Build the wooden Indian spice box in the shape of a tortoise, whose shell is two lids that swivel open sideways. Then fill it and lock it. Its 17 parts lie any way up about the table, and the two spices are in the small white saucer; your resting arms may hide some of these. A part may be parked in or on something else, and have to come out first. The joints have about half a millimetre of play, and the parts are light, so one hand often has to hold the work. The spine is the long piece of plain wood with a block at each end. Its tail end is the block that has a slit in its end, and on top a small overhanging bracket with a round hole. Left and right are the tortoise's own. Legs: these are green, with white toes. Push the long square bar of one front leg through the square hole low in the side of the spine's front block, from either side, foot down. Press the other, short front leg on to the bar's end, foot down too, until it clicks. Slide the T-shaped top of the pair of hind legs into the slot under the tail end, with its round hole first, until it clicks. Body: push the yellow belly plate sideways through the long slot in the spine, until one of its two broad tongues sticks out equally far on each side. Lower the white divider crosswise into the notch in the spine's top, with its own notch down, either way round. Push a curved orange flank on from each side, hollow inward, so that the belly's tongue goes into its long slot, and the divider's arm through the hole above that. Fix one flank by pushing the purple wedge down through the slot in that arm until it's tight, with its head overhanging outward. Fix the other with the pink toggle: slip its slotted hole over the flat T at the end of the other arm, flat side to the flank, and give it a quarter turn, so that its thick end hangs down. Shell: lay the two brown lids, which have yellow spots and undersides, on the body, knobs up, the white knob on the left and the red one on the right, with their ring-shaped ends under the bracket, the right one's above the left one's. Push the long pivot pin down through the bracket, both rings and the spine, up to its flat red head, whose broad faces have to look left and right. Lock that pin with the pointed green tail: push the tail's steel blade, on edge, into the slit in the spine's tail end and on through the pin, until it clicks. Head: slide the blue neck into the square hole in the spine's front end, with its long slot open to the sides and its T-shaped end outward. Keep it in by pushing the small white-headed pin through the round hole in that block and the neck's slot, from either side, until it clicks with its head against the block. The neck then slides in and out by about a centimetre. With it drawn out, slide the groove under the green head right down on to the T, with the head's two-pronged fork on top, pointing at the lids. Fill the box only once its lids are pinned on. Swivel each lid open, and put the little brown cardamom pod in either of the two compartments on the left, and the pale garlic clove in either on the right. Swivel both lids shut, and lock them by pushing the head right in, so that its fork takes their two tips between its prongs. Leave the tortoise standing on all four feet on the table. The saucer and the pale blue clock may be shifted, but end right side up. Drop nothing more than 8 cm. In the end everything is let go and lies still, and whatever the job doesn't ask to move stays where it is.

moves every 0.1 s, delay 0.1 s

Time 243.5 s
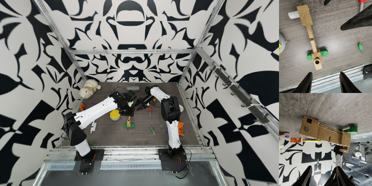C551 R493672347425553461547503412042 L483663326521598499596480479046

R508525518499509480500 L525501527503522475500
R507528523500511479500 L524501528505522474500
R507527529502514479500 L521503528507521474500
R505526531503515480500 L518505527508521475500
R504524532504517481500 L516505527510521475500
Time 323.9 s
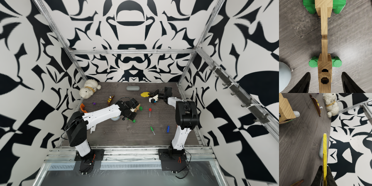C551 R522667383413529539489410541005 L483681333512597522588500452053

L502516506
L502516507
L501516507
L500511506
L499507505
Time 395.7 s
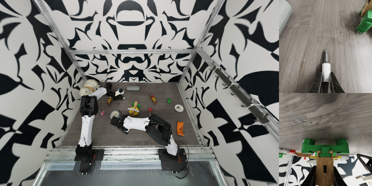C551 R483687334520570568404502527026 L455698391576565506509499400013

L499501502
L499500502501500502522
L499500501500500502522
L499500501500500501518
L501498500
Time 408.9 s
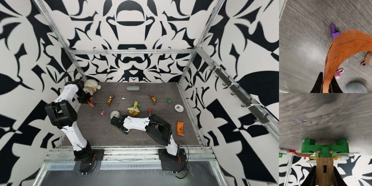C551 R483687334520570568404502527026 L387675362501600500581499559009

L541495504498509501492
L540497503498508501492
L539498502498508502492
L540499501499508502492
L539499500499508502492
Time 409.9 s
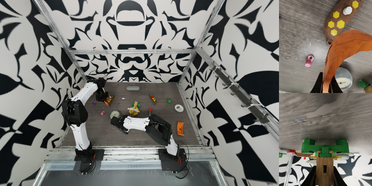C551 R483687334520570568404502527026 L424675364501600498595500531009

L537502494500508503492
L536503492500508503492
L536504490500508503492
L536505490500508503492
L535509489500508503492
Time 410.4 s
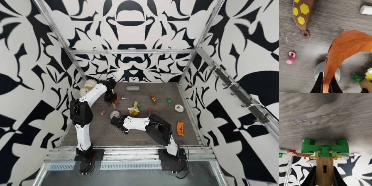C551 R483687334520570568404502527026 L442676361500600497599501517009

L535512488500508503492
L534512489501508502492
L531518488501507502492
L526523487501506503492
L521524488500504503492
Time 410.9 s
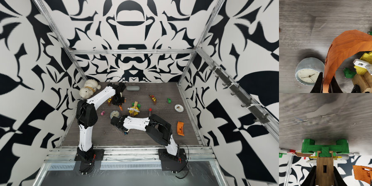C551 R483687334520570568404502527026 L458681355499600496600501503009

L517522492501503503492
L508514497
L506510497
L506508497501500502492
L507508496
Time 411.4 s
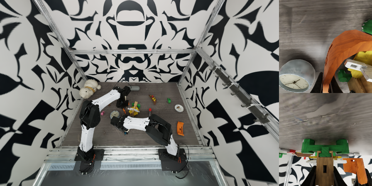C551 R483687334520570568404502527026 L464685353498600497600502499009

L507508495
L506507495
L505505496
L505505497
L505505497501500502492
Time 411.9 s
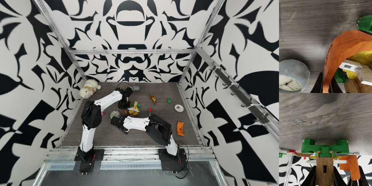C551 R483687334520570568404502527026 L468687351498600496600502498009

L503505498
L501503499
L498502500
L498502501
L497502501
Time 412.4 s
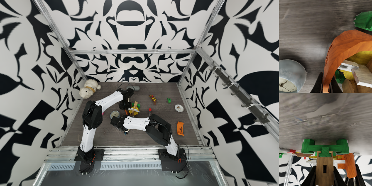C551 R483687334520570568404502527026 L469688350498600496600502497009

L497502500
L497502500
L498501499
L498501499
hold
hold
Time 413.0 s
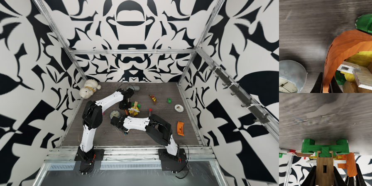C551 R483687334520570568404502527026 L468688351496600497600504498009

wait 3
L503499499
L505498499
L505498500
L504498501
L503498503
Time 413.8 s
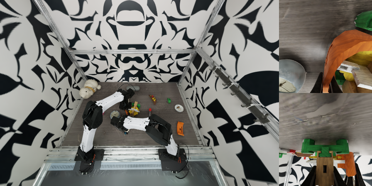C551 R483687334520570568404502527026 L469688350496600497600504498009

L502497503
L502497503
L502497503
L502498502
hold
hold
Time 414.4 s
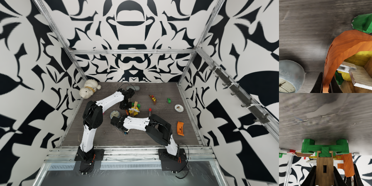C551 R483687334520570568404502527026 L470688351497600498600503498009

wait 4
L500499500
L501499500501500500492
L502499500
L503499499
L504499499
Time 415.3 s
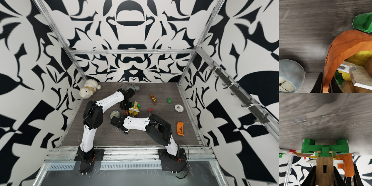C551 R483687334520570568404502527026 L470688350496600497600504498009

L505499500
L505499500
L505499500
L502501499
hold
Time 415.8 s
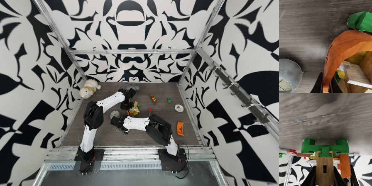C551 R483687334520570568404502527026 L472687350497600498600503498009

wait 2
L501501499
L502501498
L503501498500501500492
L504501497
L503501498
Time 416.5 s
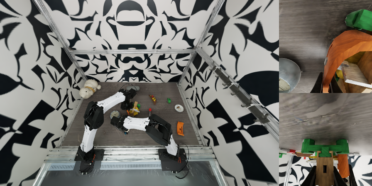C551 R483687334520570568404502527026 L473687349497600498600503498009

L502501499
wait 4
L501501500
L502500500
L504500500
L505500499
L505499499
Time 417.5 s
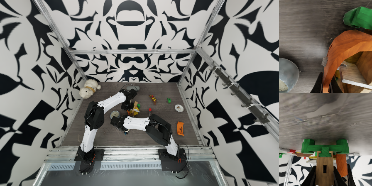C551 R483687334520570568404502527026 L474688349497600498600503497009

L504499498
L504499499
L504500499
L503500499
hold
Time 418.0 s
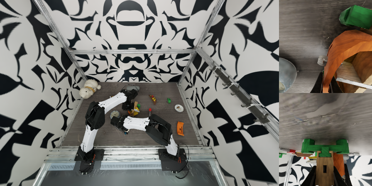C551 R483687334520570568404502527026 L476688349496600498600504497009

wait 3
L503500499
L506499498
L505500499
L503500499
L502500499
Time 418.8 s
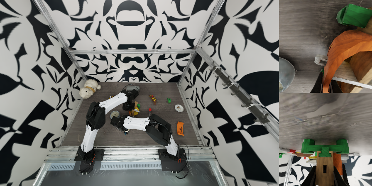C551 R483687334520570568404502527026 L477688348496600499600504497009

L502500499
L502500499
L502500499
L502500499
L502500499
L502500499
L502500499
L502500499
hold
L500500501
L498500502
L497500501
L497500501
L497500501
L497500501
L497500501499500499515
L497500501499500499515
L498500500499500500512
L497500500
L497500501
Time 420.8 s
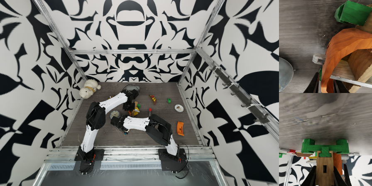C551 R483687334520570568404502527026 L477688348497600497600503498022

L498500502
R500500500500500500521 L498500502
R500500500500500500521 L498500502
R499499501501500500518 L498500501
R495495501 L498500501
R494493501503499502500 L498500501
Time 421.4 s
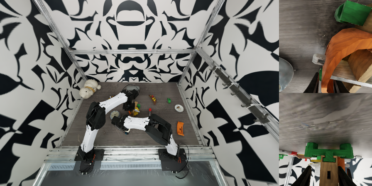C551 R485689334522572566404503528045 L477688348497600497600503497022

R494493502503499502500 L498500501
R495493503503499502500 L499486501
R496493503503500502500 L501473500
R494484492502499501500 L492467510503497500524
R491475482 L481471517505495501524
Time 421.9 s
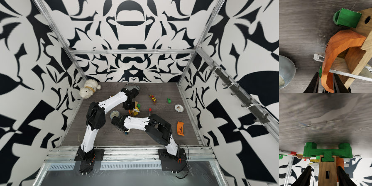C551 R484688334521571567404503527045 L478681350499600500600501497033

R491474480 L477483513504494503513
R494468480500502503500 L472489518507493503500
R500463482499505504500 L472492522510492501500
R501457482498507505500 L470494525512491501500
R503455489496509508500 L466493529515490500500
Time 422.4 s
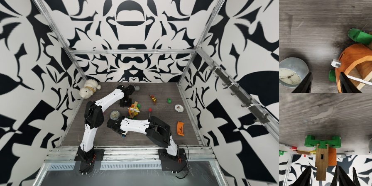C551 R479679328520571567404502526045 L466682357493600503599507507046

R508457496493511510500 L466490532518490500500
R512461502491513511500 L468489531518490499500
R514468504489513512500 L468488531519490500500
R514475503489513513500 L466489530519489500500
R513480500489512513500 L466490528518489501500
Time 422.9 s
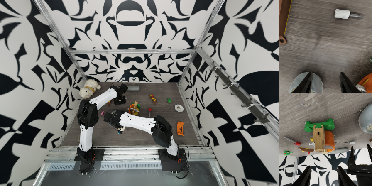C551 R480667330519578560408493539045 L451685366488598516597509521046

R511485499489512514500 L464490526519489501500
R508487500490512515500 L463491525519488501500
R507489501490512516500 L463490523519488501500
R506490502490512516491 L462489522520488502500
R504491502491513517491 L460490521520487502500
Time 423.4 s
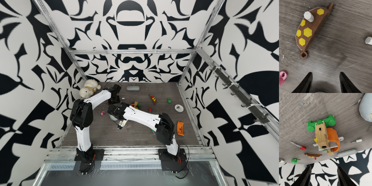C551 R483665333516586548416487552042 L435688372480594526593510535046

R503491501491513517494 L461490518520487502500
R501492501491512518500 L460490517520487503500
R499492503492512519500 L459490515520487503500
R498491503493512520500 L461489513520487503500
R498493504493512520500 L460488510520487504500
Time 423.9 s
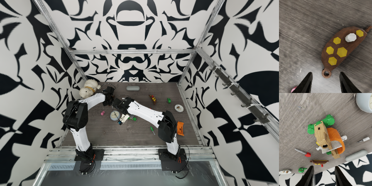C551 R486666336510592538426482565036 L417692373470589534586510550046

R498495503492512520500 L459488508521486504500
R498497503492512519500 L461487506520487504500
R497498503492512519500 L460487504520486505500
R497497503492512520500 L459486502521486505500
R496496503492512519500 L461486500520487505500
